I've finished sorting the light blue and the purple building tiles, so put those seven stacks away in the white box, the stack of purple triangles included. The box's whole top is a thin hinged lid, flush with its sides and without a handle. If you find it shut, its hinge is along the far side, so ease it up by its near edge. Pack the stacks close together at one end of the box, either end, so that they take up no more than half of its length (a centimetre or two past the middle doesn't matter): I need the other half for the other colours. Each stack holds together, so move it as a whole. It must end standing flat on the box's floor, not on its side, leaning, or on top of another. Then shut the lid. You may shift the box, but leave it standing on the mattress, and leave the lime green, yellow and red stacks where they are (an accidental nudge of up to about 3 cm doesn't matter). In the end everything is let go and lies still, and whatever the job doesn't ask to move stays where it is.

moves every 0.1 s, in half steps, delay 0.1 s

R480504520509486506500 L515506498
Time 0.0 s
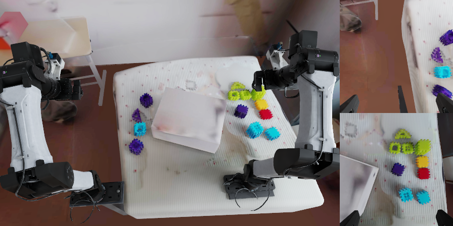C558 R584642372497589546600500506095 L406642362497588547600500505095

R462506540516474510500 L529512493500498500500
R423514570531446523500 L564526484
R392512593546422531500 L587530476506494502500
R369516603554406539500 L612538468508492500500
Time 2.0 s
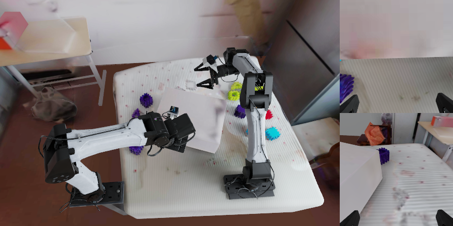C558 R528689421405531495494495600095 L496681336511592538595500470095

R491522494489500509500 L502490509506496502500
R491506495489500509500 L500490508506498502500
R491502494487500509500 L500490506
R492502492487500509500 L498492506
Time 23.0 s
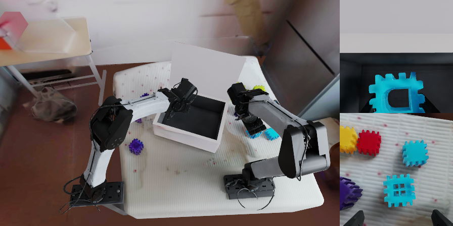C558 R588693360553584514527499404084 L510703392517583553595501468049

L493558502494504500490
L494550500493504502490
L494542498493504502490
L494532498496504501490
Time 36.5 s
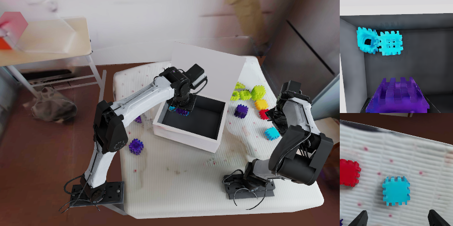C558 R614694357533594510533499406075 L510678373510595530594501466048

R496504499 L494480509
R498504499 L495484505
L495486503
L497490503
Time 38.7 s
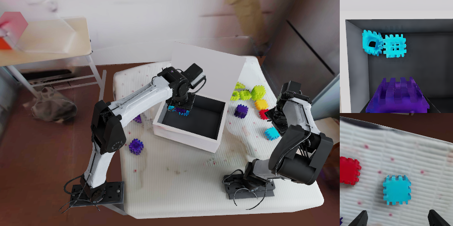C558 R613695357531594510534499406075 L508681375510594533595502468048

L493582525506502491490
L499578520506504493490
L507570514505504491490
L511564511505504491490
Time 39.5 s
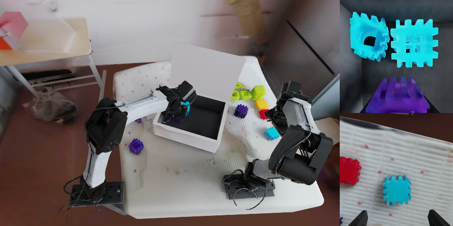C558 R613695357531594510534499406075 L504703377511593535595500469048

L501558504495504503490
L501562504493504504490
L498560501492504506490
L497552497490504506490
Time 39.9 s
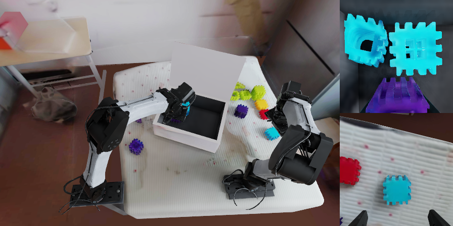C558 R613695357531594510534499406075 L504706379512593536595500469048

L498542493492504506490
L498538493492504506490
L498538493492504506490
L498538493492504506490
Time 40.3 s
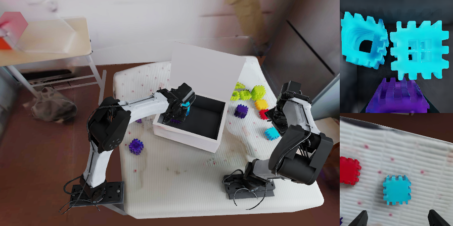C558 R613695357531594510534499406075 L504707379511593535595500468048

L498534493493502504490
L499520496
L499510498
L499508498
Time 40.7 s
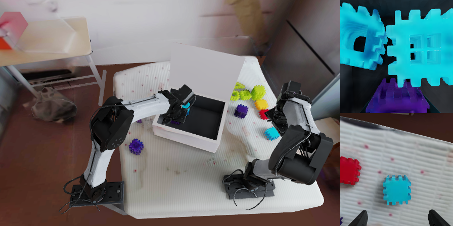C558 R613695357531594510534499406075 L504710379510594533595501467048

L499508496
L499508496
L499508498
L499508498
L499508498
L499508498
L499506498
L499506498
L499506498
R506512508502498499500 L499506498499500502516
R514526516505496497500 L499506498499500502516
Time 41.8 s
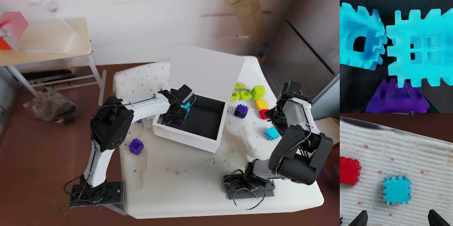C558 R613695357532594510534499406075 L504710379510594533595501467051

R522552525507496498500 L499502498499500502512
R526566534509494496500 L502480501
R521568529507494496500 L501458498502500499500
R512560524509496498500 L495442495500500500500
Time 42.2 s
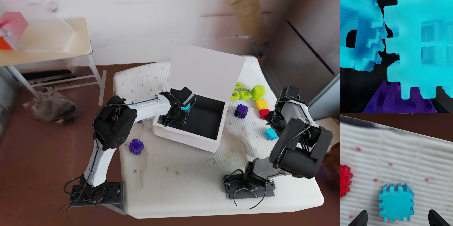C558 R616706357532594509534498406075 L503714378508595531594502467063

R504542516506496500500 L494416492
R498532506502498501500 L497392495500500500500
R498518506501496502486 L500354494502500499500
R498508506502496501486 L499328489500500500500
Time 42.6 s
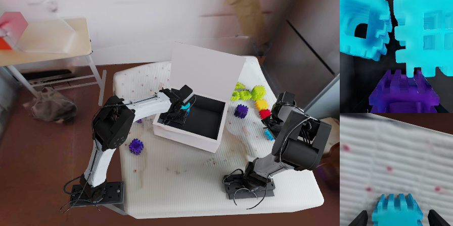C558 R617713357532594509534497406069 L502707377505596527594505467063

R498502508504498501492 L496320484
R497500505 L495326482
R497500505501498502474 L488362482502496499505
R497500505501498502474 L485400488503492497505
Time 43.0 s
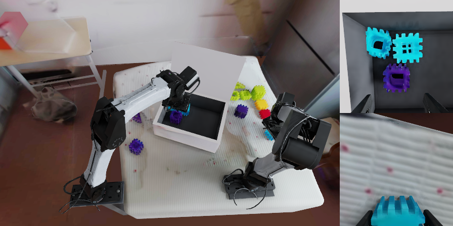C558 R617713358532594509534498406050 L505681379508595531595502468065

R495500505501498502487 L448446494503478497500
R495500503501498502489 L417454507508464494500
R491482495497498503489 L371456511510448492500
R487462486494498507489 L335448520513436491500
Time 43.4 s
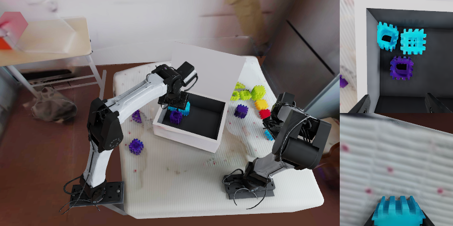C558 R617713358532594510534498406048 L495681376503596527598503478068

R480426482490496506490 L320448522515430492500
R478392482491496504490 L321454520514432493500
R455378492496492501490 L347464515513442497500
R427384493496486499490 L368470512511452499500
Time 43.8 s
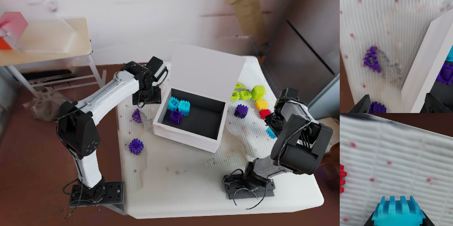C558 R615700358530595509537497407048 L466678379495596528599502513068

R391394491494480500490 L415490514513470497500
R375396487492478498490 L448506517516480496500
R364408496497476495490 L480542521520490495500
R361420502500476494490 L497564532524494494500
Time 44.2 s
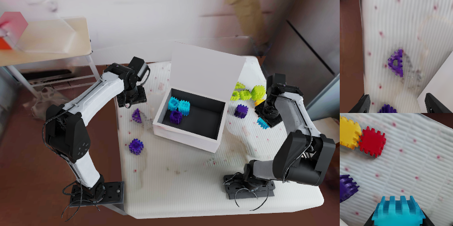C558 R593685362526595516555499417048 L455683379491596527597502525068

R355446506503474495490 L497564520518496496500
R351460514506472493490 L491550510510496501500
R348476519504468493490 L494514515513496499500
R347478523504466493490 L494498515510496501500
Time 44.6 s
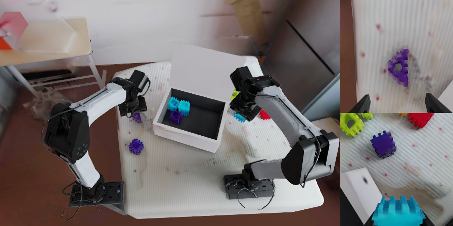C558 R565679365520595523575500434048 L455696378491596527597502525068

R348476525506464493490 L494488515510496501500
R348474525506462493490 L494484515510496501500
R355474523506462493490 L492486512508496502500
R361476523506462493490 L491486510508496502500
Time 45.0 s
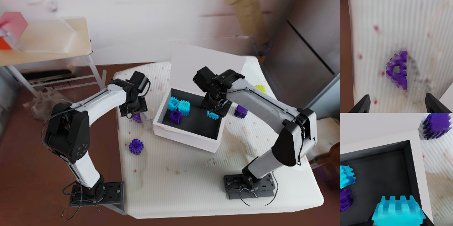C558 R536677368514595528589500455048 L455696379492595529597501525068

R398478518506472493490 L492486508506496502500
R425480515506480493490 L492488506506496502500
R469484508506490493490 L495488505
R493486504504496493490 L497488503
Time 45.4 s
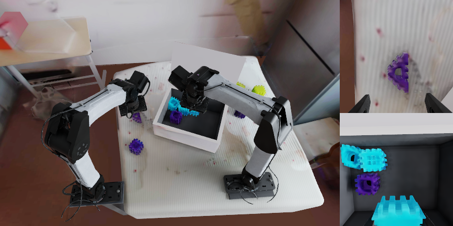C558 R520676371509595530595502467048 L454696379490595530596502527068

R506488502504498493490 L499490502
R508486502504500493490 L502490501
R505486503506500493490 L502494501
R505486503506500493490
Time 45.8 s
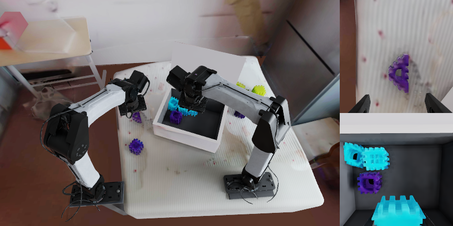C558 R520676371510595530595501468048 L454695380490594531596501527068

R505490503503500495490
R504496501
R504498501
hold
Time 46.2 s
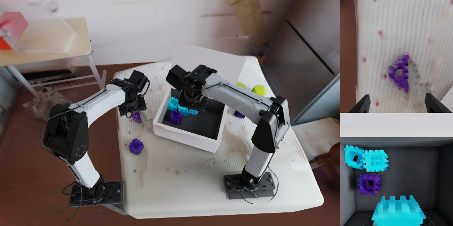C558 R521675371512594532595499468048 L454695380490594531596501527068

hold
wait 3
R495518505503500503490
R489536511505500505490
R486574515506500508490
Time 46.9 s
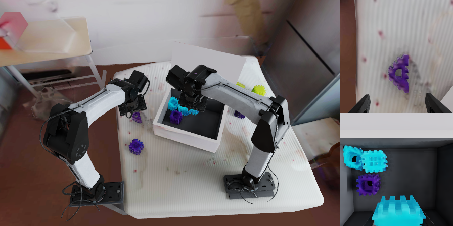C558 R521676371512594532595499468048 L454695380490594531596501527068

R483598518508500510490
R488602515508500510490
R490590516508500510490
R488582515506500508490
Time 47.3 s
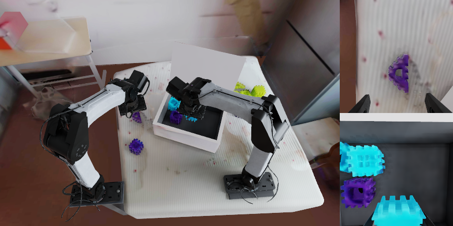C558 R521692371512594532595499468048 L454695380490594531596501527068

R488580515506500508490
R493578511503500505490
R498572506
R496558507501500502490
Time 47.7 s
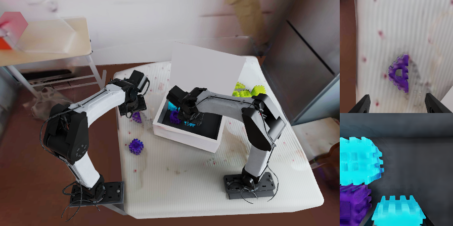C558 R520704372512594532595499468048 L454695380490594531596501527068

R494550509
R490534514500500500490
R488524513496500499490
R477512517
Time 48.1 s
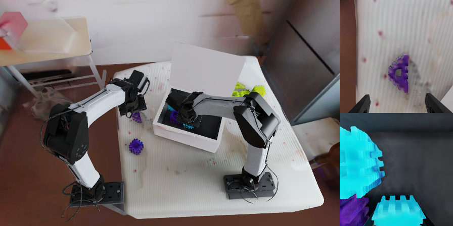C558 R519710373512594532595498468048 L454694380490594531596501527068

R463502521498502499490
R455498519
R453502512
R461506508498502499490
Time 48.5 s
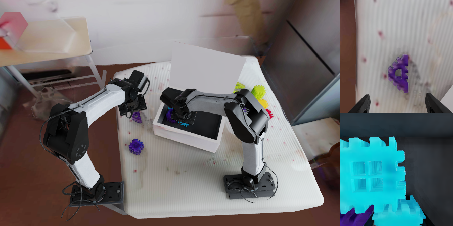C558 R511710377512594532595499468048 L454694380490594531596501527068

R469506506500502500490
R484506504
R496504501
hold
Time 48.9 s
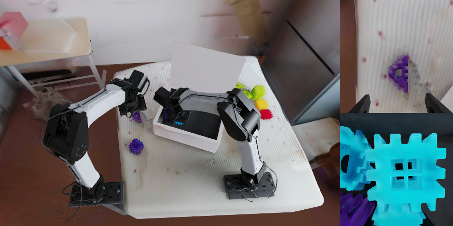C558 R507710378512594532595499469048 L454694380490594531596501527068

hold
hold
hold
hold
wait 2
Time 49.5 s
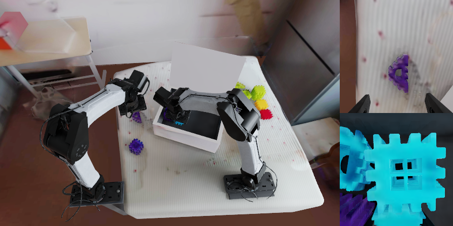C558 R507710378512594532595499468048 L454694380490594531596501527068

R501502498500500500514 L502514509
R501500498500500500511 L504528518503500497500
R501500498500498500507 L504556530505500497500
L504586538505500495500
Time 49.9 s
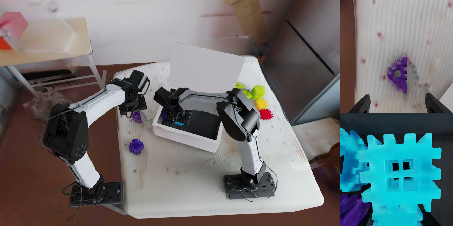C558 R508710378513594532595498467058 L455695382492594534596499527068

R503484495498498499500 L497606526500500500500
R508466492497498497500 L492602512
R509442490495498497500 L493578502496502501500
R508420492 L491560495495500503500
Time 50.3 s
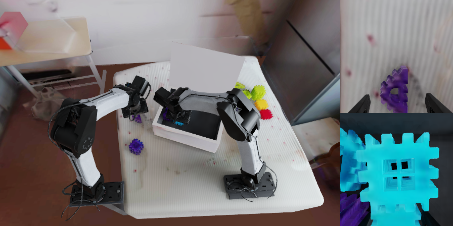C558 R508709378514594531594496467058 L454708384491594533596499528068

R514388487497498497500 L491544495495500503486
R522364479495498495500 L490536491493500502486
R529354479494498498500 L490530491493500502492
R535360476496498501500 L490528491493500502500
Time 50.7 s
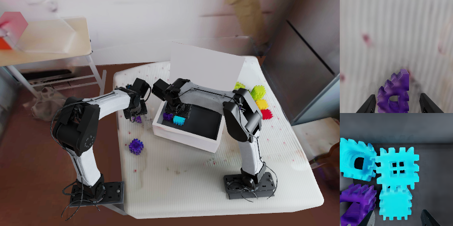C558 R508693378514594531594497467058 L455710384491594533596499528054

R557398466495498503521 L490530491493500502474
R571430459494498507521 L490530491493500502474
R605458441490496508512 L492526490495500503487
R633474430485496508500 L496526484493502502500
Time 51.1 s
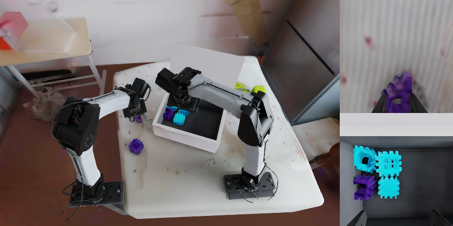C558 R516680373512594531595498468078 L454710385491594534596499528029

R650480420483496508500 L493506479489502503500
R649480418483494510500 L491488473486502505500
R646484413483490510500 L490440462482502505500
R647490407479488507500 L489392458479502507500
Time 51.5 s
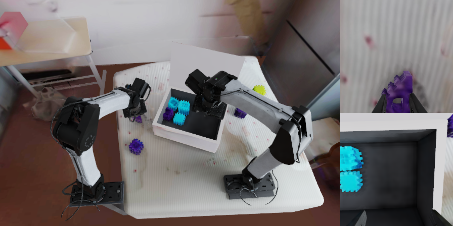C558 R542677362511596525594499465079 L453710383489595530596502528029

R642494412479482507500 L503348468488504505500
R635498421479480509500 L516322478498506501500
R612506460483480508500 L545348479502512501500
R588514497489482509500 L568384477502518501500
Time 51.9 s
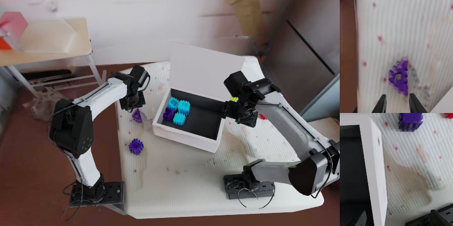C558 R568675352509598518593498462079 L456687384490595529597502526029

R556526552494484509500 L608432467502528501500
R541536594498490508500 L633462468502534501500
R530548634500492508500 L654486465499538504500
R531548662508494510500 L663490465499542504500
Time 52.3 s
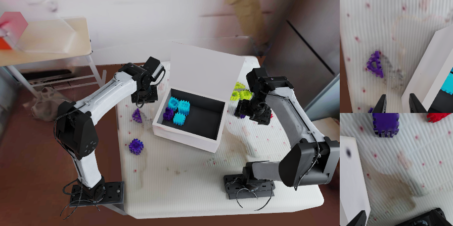C558 R578683361509599508593495463079 L477679380497595531600501506029

R531546662509496511500 L663486463501542504500
R530546649508496510500 L659482462501544504500
R520534611506498510500 L649484462498542506500
R514526578504498507500 L637488460498542508500
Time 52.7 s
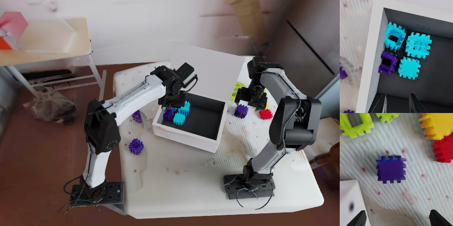C558 R584693384508599506592495461079 L506679375505595532598501482029

R503508542504498507500 L608488469499532504500
R500496523504498507500 L585488477502522501500
R499492512504498507500 L542486482502512501500
R498492508504498507500 L514488485499506502500
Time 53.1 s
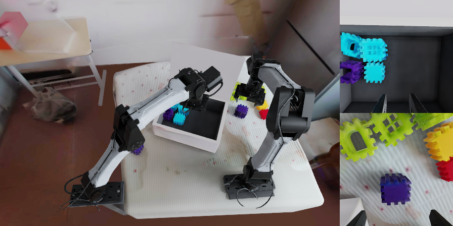C558 R585695388508599506592495461079 L524678373511594533595500469029

R497494505504498507500 L495492486
R497494505504498507500 L498490491
R497494505504498507500 L502492492
R497494505 L502494492
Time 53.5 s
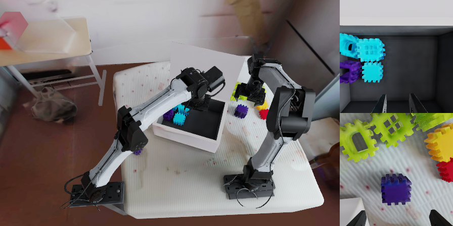C558 R585695388506600506592497461079 L523678372510594532595501468029

R498494506 L501494496
R499494504 L501496498
R499494502 L502496499
R500496500
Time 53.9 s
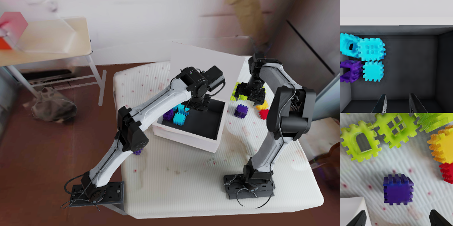C558 R585694389504600507593499462079 L523677372509594532595501468029

R502496501
R502496501
R502496501
R502496501
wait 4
L483494508503494497539
L467488514503488495539
L418478521504474493521
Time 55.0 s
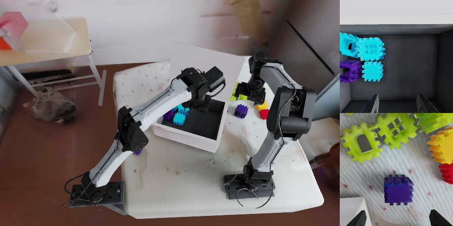C558 R585694389504600508592499462079 L522681371506595529595504468067

L384446531510462486500
L342430540512452485500
L326430544515446483500
L322454539513448489500
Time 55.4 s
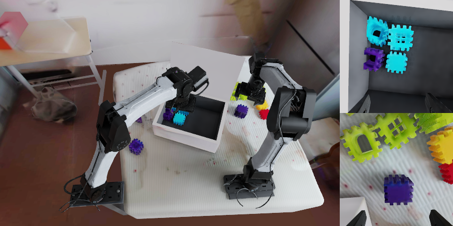C558 R585694389504600508592499462079 L500677374502595530599502486068

L321476534510448494500
L335508536510452494500
L346528541515456492500
L370560537517462492500
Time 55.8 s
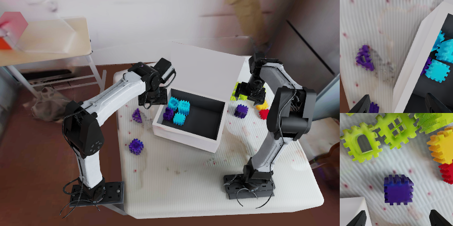C558 R585694389504600508592499462079 L472680378495595529599502511068

L394574540519468491500
L423568523514478495500
L440554509507482498500
L465518507509490498500
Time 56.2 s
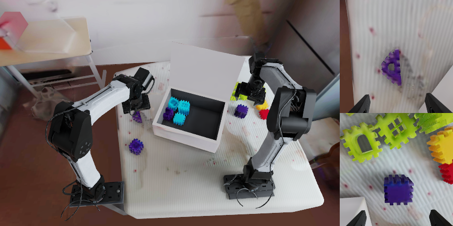C558 R585694389504600508592499462079 L457695379490596527597503525068

L479496507509494498500
L488486507509496498500
L486484505509496498500
L485486502507496498500
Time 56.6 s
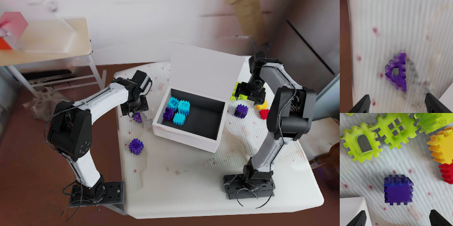C558 R585694389504600508592499462079 L456696380490595528597502526068

L485486500506496500500
L486486498506496500500
L492490500
L494496500
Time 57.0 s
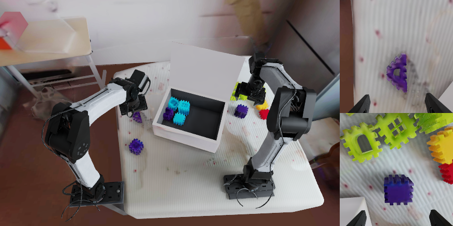C558 R585694389504600508592499462079 L455694380491595531596500527068

L496500501
L496502499
hold
hold
